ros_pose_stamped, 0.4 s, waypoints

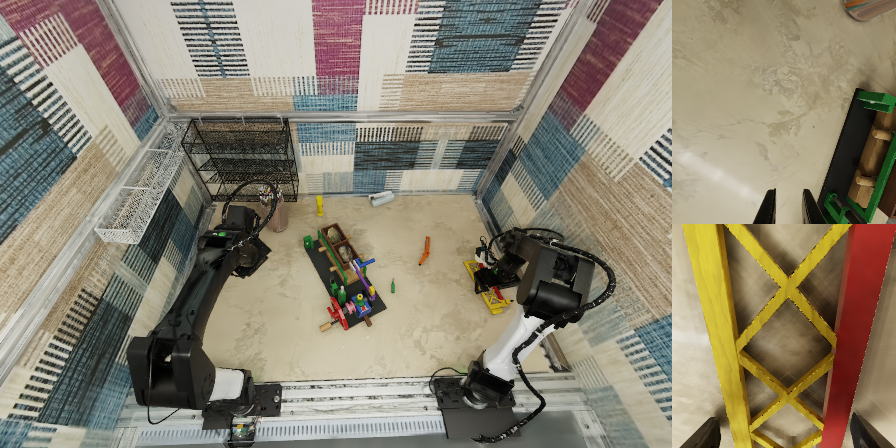R 296 -458 15, -4 0 -100, 16 -99 -1, 79. L 322 273 188, 39 -4 -92, 64 -70 30, 16. Camera -111 61 889, 62 -2 -78, -3 -100 0
right_pose: {position: {x: 0.2959, y: -0.4579, z: 0.0154}, orientation: {x: -0.997, y: -0.079, z: 0.019, w: 0.002}}
right_gripper: {position: 0.0785}
left_pose: {position: {x: 0.3218, y: 0.2729, z: 0.1877}, orientation: {x: 0.906, y: 0.372, z: 0.175, w: 0.096}}
left_gripper: {position: 0.0163}

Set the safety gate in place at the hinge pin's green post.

right_pose: {position: {x: 0.2955, y: -0.4581, z: 0.0140}, orientation: {x: -0.997, y: -0.079, z: 0.022, w: 0.001}}
right_gripper: {position: 0.0374}
left_pose: {position: {x: 0.3218, y: 0.2729, z: 0.1879}, orientation: {x: 0.907, y: 0.372, z: 0.175, w: 0.095}}
left_gripper: {position: 0.0161}
